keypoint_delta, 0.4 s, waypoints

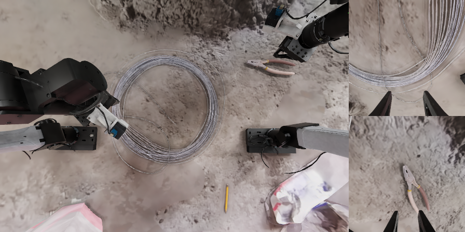R 328 408 240, -3 98 19, 53 -14 83, 29. L -206 407 63, 16 98 8, -67 17 -72, 45. Camera 559, -2 100 8, 100 2 0

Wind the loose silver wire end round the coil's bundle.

R500500500497501496502499504 L493500498503500505498500498
